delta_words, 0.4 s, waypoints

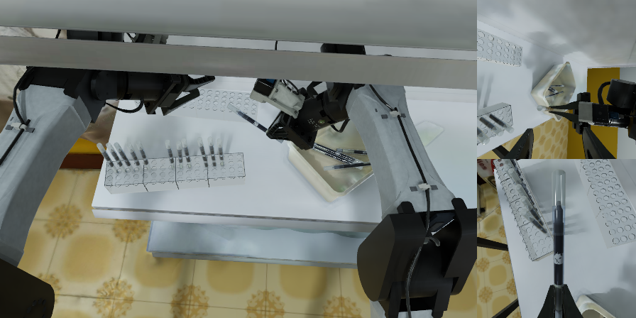R 68 564 350, -62 78 12, 34 12 93, 8. L -65 457 381, 76 53 39, 57 -82 1, 49. Camera 711, 0 89 46, 100 0 0

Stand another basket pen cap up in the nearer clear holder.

R left 10 up 29 near 5 tipaway 4 ccw 2 tipleft 2 close 7 L right 10 down 13 tipnear 3 cw 2 tipright 2 open 1
